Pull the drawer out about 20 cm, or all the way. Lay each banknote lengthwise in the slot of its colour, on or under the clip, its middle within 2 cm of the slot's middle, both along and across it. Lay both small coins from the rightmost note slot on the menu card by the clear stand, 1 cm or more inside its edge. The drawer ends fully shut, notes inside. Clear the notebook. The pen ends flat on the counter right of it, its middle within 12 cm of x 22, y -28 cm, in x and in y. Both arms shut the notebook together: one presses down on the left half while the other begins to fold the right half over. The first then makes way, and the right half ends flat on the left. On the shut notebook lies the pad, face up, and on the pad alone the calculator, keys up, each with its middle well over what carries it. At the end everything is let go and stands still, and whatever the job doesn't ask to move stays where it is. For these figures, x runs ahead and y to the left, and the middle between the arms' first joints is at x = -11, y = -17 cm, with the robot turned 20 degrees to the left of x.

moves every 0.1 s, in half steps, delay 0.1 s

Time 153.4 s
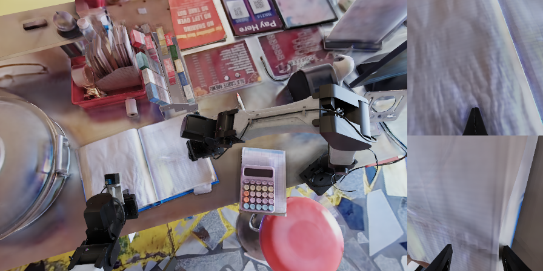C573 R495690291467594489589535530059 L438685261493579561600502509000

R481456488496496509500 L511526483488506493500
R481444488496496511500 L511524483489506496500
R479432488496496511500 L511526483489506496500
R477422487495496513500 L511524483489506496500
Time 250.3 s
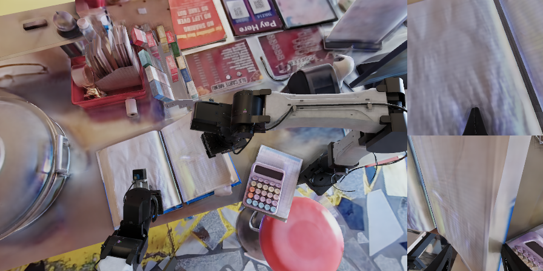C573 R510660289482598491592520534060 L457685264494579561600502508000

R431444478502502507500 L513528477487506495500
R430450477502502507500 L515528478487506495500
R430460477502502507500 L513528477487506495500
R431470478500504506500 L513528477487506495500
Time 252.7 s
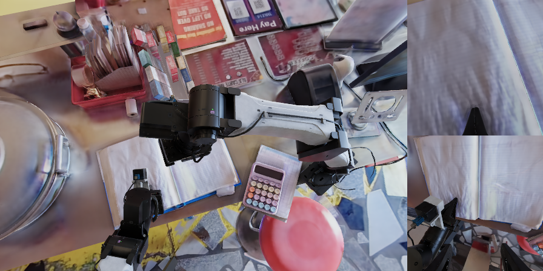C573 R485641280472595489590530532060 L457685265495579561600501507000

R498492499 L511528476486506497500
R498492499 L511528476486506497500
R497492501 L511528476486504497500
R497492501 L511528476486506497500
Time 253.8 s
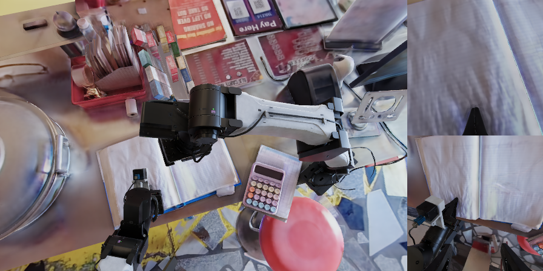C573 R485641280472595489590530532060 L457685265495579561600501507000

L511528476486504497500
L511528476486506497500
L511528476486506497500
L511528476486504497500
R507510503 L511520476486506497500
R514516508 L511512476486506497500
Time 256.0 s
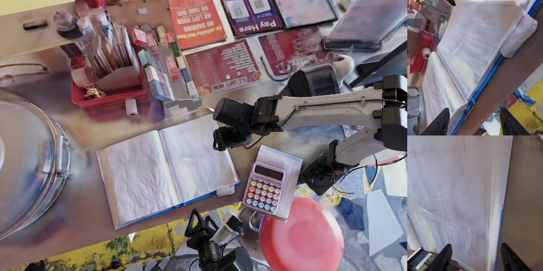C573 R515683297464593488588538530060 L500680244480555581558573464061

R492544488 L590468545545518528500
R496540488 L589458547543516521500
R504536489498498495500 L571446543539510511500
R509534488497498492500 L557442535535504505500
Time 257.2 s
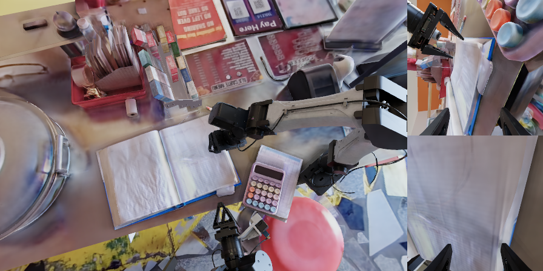C573 R512687297462592488586540531060 L516685250484533593530592473061

R513518494498500495500 L504474506507498494500
R513518494498500495500 L501482503
R513518494498500493500 L502486501
R513518494498500493500 L502490501
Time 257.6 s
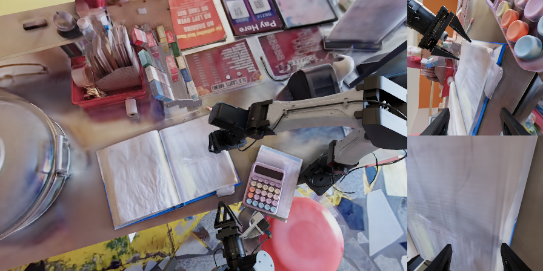C573 R512687297462592488586540531060 L516682251483530594532592477061

R513518494498500493500 L500496500
R513518494498500493500
R513518494498500493500
R513518494498500493500
R513518494498500493500
R513518494498500493500
R513516494498500493500
R513512494498500493500
R515500495498500493500
R517486496498500493500
R519478496498500493500
R519470496498500495500
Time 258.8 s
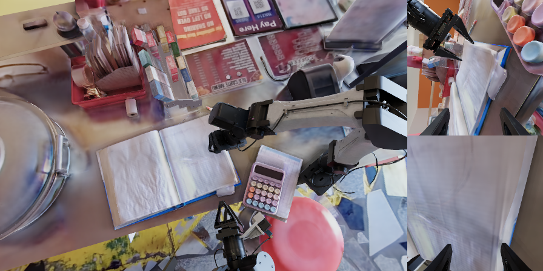C573 R512687297462592488586540531060 L517680251484529594533592477061

R516470498
R504466500
R497466503
R494466504
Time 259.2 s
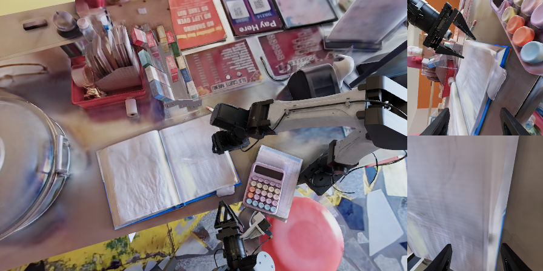C573 R516687296467594487588535531060 L517680251484529594533592477061

R492470503
R490472505500500506500
R490480505502500507500
R490490505
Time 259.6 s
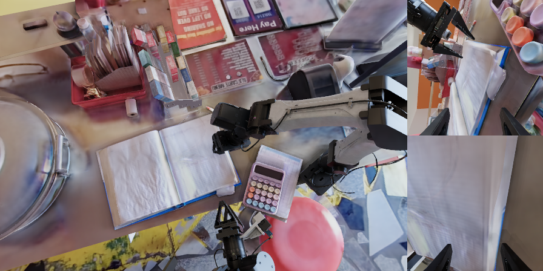C573 R516686295467593487588536531060 L517680251484529594533591477061

R492498505
R492506505
R494512504
R497520503
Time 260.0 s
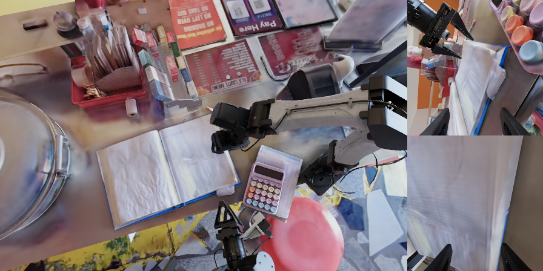C573 R515686296465593487588537531060 L517681251484530594533592477061

R499520504
R497520503
R499516502
R501512503
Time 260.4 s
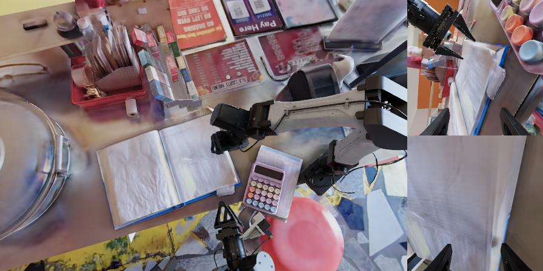C573 R514688296464592487587538531060 L517681251484530594533592477061

R501510503
R501510503
R502510501
R504508501
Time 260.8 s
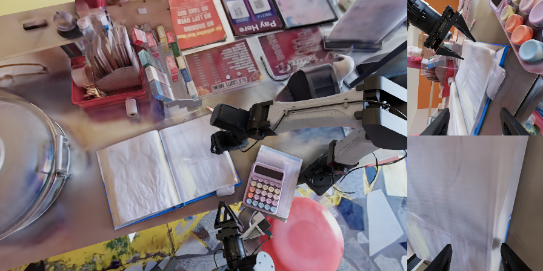C573 R514688296464592487587538531060 L517681251484530594533592477061

R504506501
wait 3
R500500500
R498500499
R494502498
R490502498
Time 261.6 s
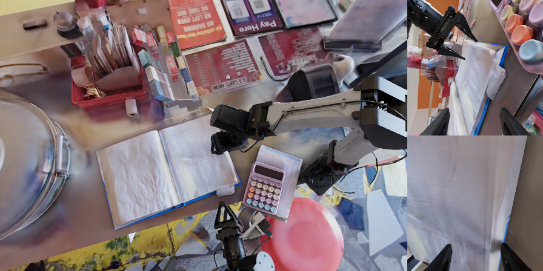C573 R514689296464593487587538531060 L517681251484530594533592477061

R484500496
R476496495
R471492493
R469492492
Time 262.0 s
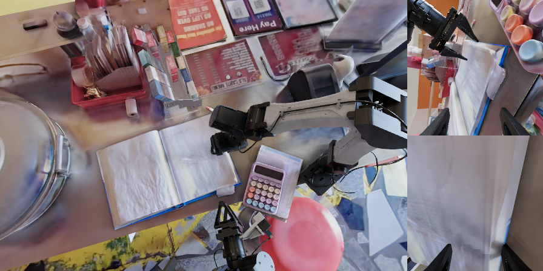C573 R514691295466593487588536531060 L517681251484530594533592477061

R465490491
R461488489
R459480489500498506500
R459472489499498508500
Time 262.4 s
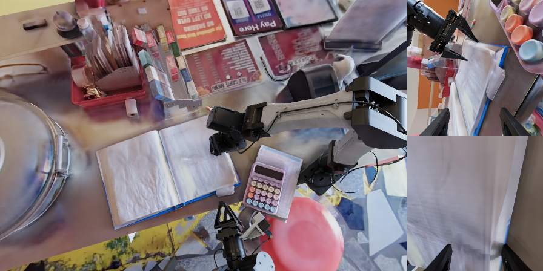C573 R514691295469594488589533530060 L517681251484530594533592477061

R459462490499498508500
R461454491501498509500
R461446491501498509500
R458442492503500510500
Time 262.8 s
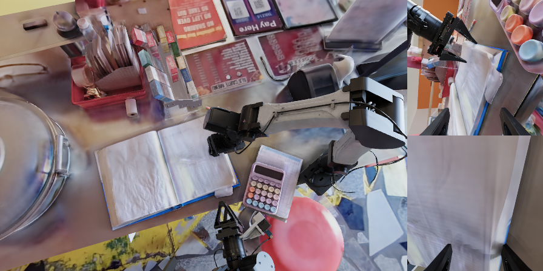C573 R513689294471595487590531531060 L517681251484530594533592477061

R458440492503500510500
R460438493503500510500
R460436493501500509500
R460438493501500509500
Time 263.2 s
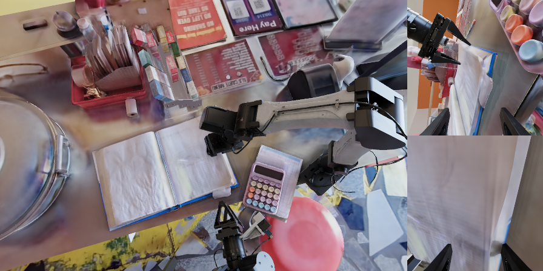C573 R510685294472595488590530531060 L517681251484530594533592477061

R466442493502500507500 L499500508
R487456490 L495500518
R497470490 L490500537
R497476490 L485498554
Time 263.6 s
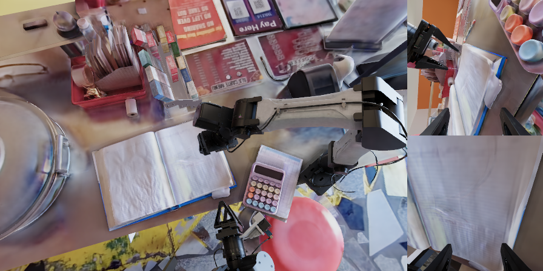C573 R505678293468594489588534532060 L516681251484530594533591476061

R497478492 L481498572
R494482493 L483500582
R494484493 L493502579
R493486495 L500510573502506501500
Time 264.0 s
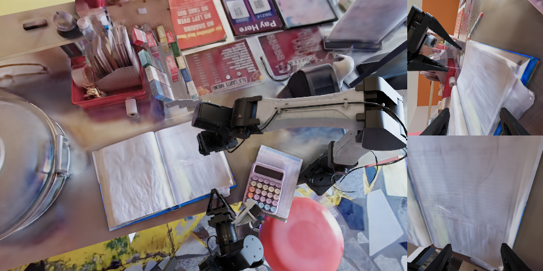C573 R504676293469594488589534532060 L510679261482530594534591478061

R493488495 L507516548499506502490
R491488495 L512516530499508502490
R491488495 L515514517499506502491
R491488495 L515514512
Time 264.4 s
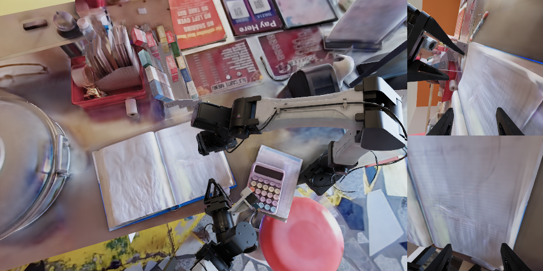C573 R504676293469594488589533532060 L509679268482530594534591477051

R493486495 L510514513
R493488495 L510514513
R493488495 L511514511
R493488495 L507512509
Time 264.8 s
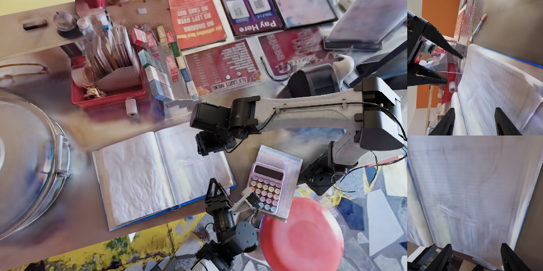C573 R503675292469594488589533531060 L510680268484530594534591477049

R495490496 L502508505
R498494499 L500502504
hold
hold
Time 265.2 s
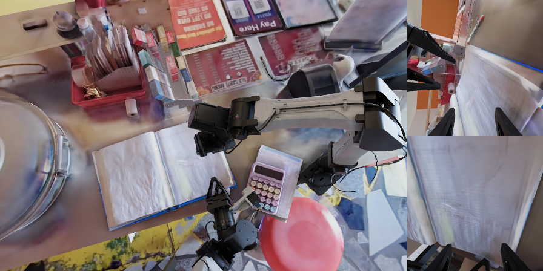C573 R502674291469594488589534531060 L510681269484530594533591476049

hold
hold
hold
R498500506504494501500 L502500490
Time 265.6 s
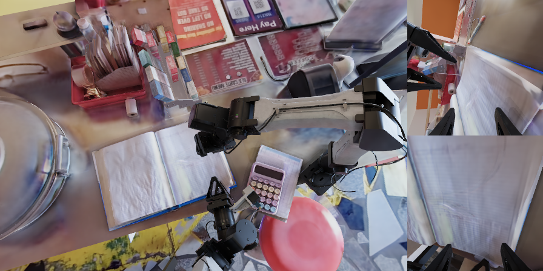C573 R503674292469594488589533531060 L511681269484530594533591477049

R498500512507488503500 L503500482
R495500528516470508490 L506500457
R492500542525454512491 L504500433
R490500558534434517485 L506500402
R486502574543422523490 L507488389
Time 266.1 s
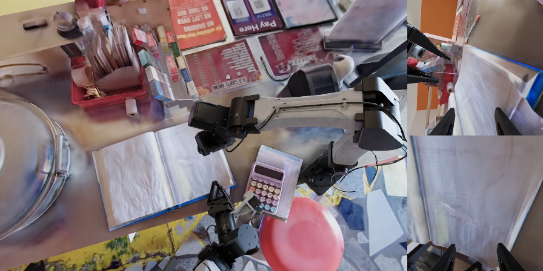C573 R502674294468594490583533545049 L512683264485531594532591475048

R485504578546414526485 L501480387503496499500
R487506577547408527490 L495478391504494500500
R484502573549404528485 L483484395508498507500
R481498570549404530490 L474490400509500514500
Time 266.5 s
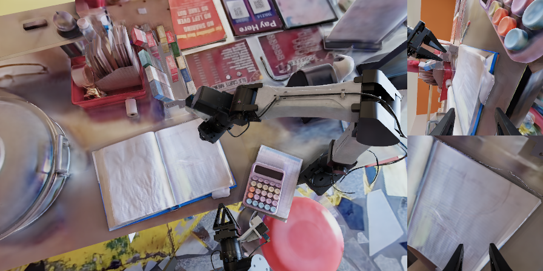C573 R501675306462592496557527578030 L516683247488531594530592474048

R475502565547404529486 L468496406510506523506
R472510560545406528490 L469492413513510527506
R466522553541410527489 L473486421514514529508
R462530549539414526494 L476482424517514528505
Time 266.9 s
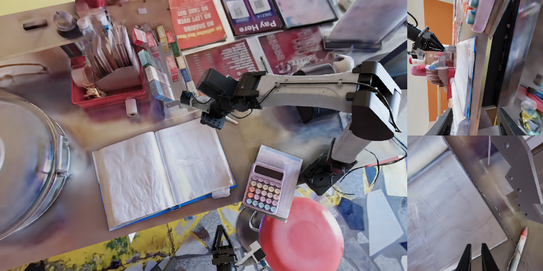C573 R499676319454589499518511598012 L514687232492528596515595473055

R457530545536420524490 L482478442517512524500
R450526545533426526493 L482478452514508518500
R455508534525444525500 L483478472513502511500
R462496520517458524500 L483482483510498508500
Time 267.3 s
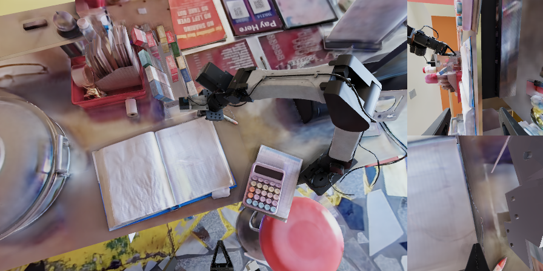C573 R495684327450587495484496599000 L513687223498523597501597477058

R474496507510472519500 L484484492507498505500
R478504502504482517500 L483488494505496504500
R484516502501488513500 L483490494504498506500
R489526502498492510500 L483492494504496506500
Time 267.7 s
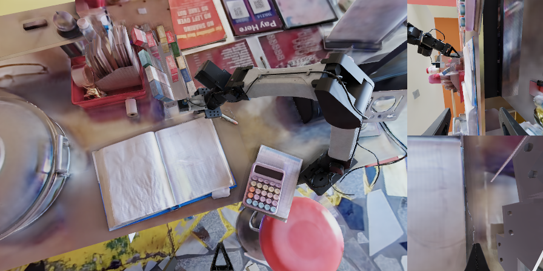C573 R492685328447585495472489595000 L513686222498521598500598479058

R493532502496494509500 L486492492
R496538499495494507500 L493490495
R501534492495494507500 L494492498
R501528487495494507500 L496494500
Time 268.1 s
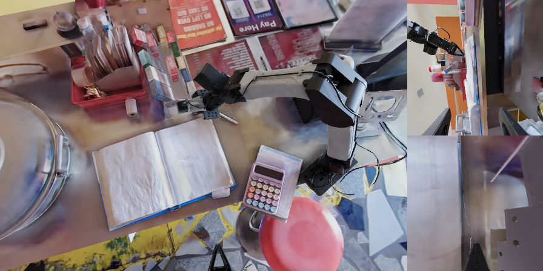C573 R491690329446584495472488595000 L511685221496519598498598481058

R502518477495496507500
R501510470497496507500
R501506464495496507500
R498500456495496507500
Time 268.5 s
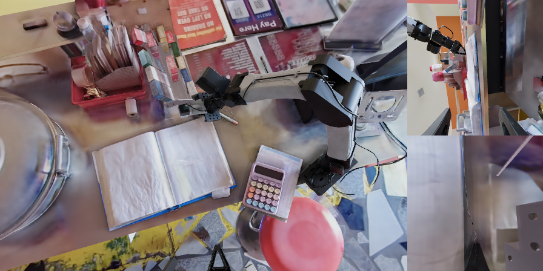C573 R492693328445584495472487595000 L511684221496519598497598481058

R501500449494496504500
R505500444495498502500
R506500434491496501500
R508500428489494500500
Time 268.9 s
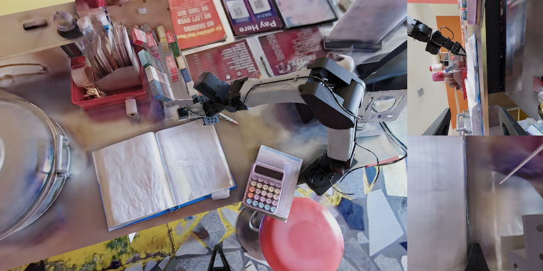C573 R490693326443582498472484595000 L511684221496519598498598481058

R508500430489494500500
R509500433490496498500
R509500433490496498500
R510500431490496498500
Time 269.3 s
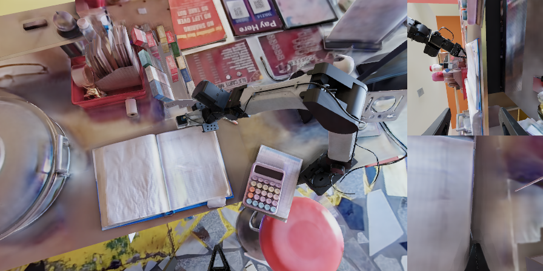C573 R489693319443582497472483595000 L511684221496519598498598481058

R510500431489496500500
R509500433489496500500
R509500437489496500500
R509500443489496500500
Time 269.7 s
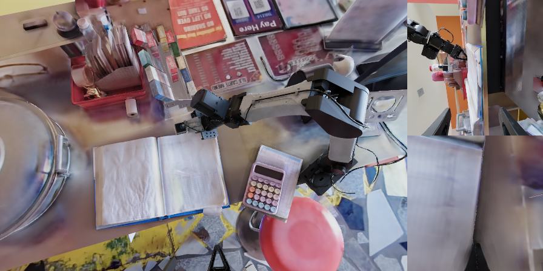C573 R489693313443582498472483595000 L511684221496519598498598481058

R510500452489496500500
R511500459489494500500
R510500469489494500500
R509500476489492500500
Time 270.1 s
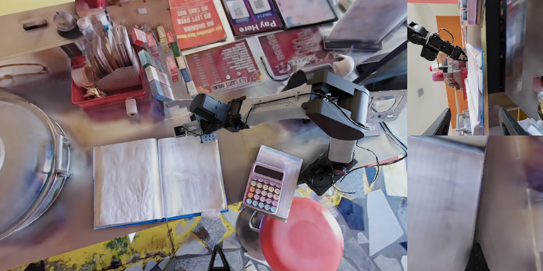C573 R488693311443582498473483595000 L511684221496519598498598481058

R508492484489492500500
R506486490489492500500
R509466493489492500500
R508448495489492500500
R507448492490492503500
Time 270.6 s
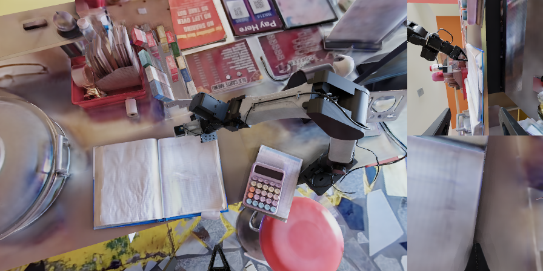C573 R489692311445583497473485595000 L511684221496519598498598481058

R505446493493492506500
R500454494495494509500
R498462495496494509500
R494464498496496509500
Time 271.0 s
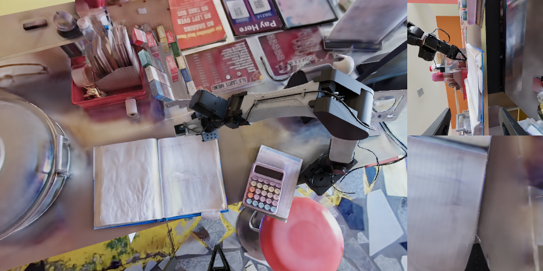C573 R490690311447585494471488595000 L511684221496519598498598481058

R494464498498496510500
R494464498498496510500
R494464498498496512500
R494468500498496510500
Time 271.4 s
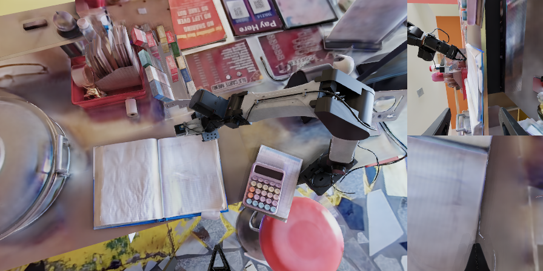C573 R490689310447584494471488595000 L511684221496519598498598481058

R496480499497496507500
hold
R501506498
R501506498
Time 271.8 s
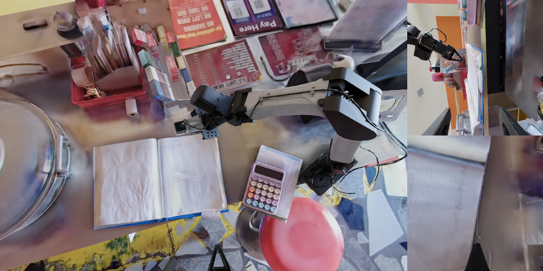C573 R490685310443582492470488595000 L511684221496519598498598481058

R502506501
R502506501
R502506501
R502506501
R502506501
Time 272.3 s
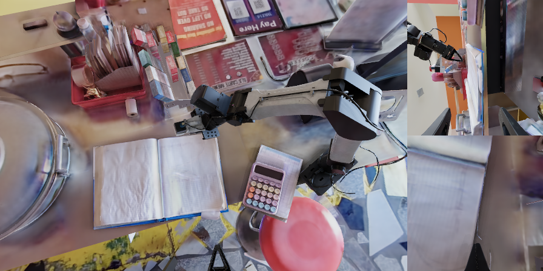C573 R490685310443582492469488595000 L511684221496519598498598481058

R500504500
R500504500
R507502498496506499500 L502502505
R512500496492510499500 L505506510
R526492489479524498514 L511512526504498500500
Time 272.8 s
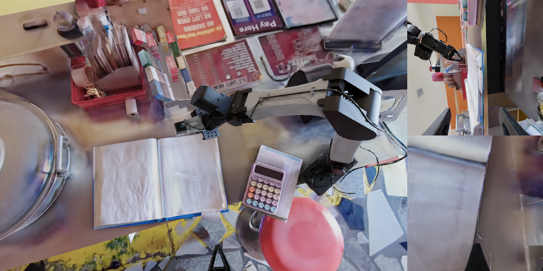C573 R490685310443582492470489595000 L511684221497519598499598481058

R534476485467536502510 L517520539506496502500
R543458478453550505517 L523530556509494505494
R545446477443560508509 L531530564511496504494
R549448474437566508516 L530524565512498502494
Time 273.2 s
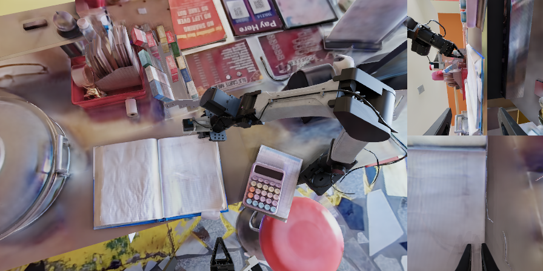C573 R498685307443582489486504599016 L513687227494516598500599484054

R550452470433570506511 L527518562512498502500
R551454468432570504516 L520508553507500503500
R550454470432572504511 L512504546
R544456470431570506516 L504506540
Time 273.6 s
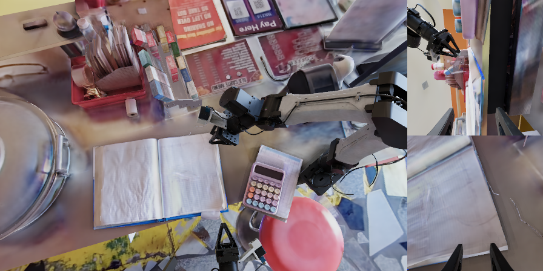C573 R508679303438577485518533593037 L516689237491511599501599489051

R543462467431570506511 L501514537500504506500
R534470462434568504510 L501518537500504506500
R527474457435568503505 L501520537498504506500
R516480448438566504500 L501520530498504506500
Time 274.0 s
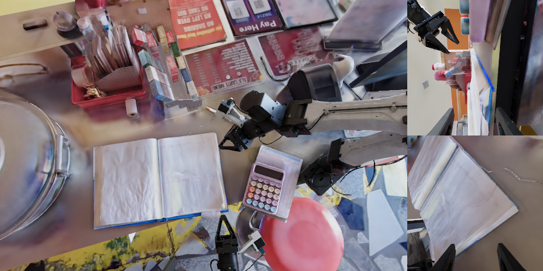C573 R517675297431571484545559567053 L515688243491510599501599490051

R507486443441564503500 L501520524498504506500
R501492449445562502500 L503518514498504506500
R493492457451562505500 L505518508498504506500
R489490472462554505500 L504510506499502502500
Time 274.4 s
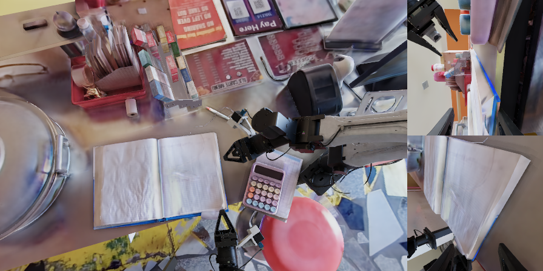C573 R521675286428567482559573534054 L515688246491510599501599490051

R487488484470546506500 L502502505499502497500
R486484503483536506500 L502492505500500494500
R488486508492524505500 L500482504500500489500
R489488511498516506500 L499470508499498485500
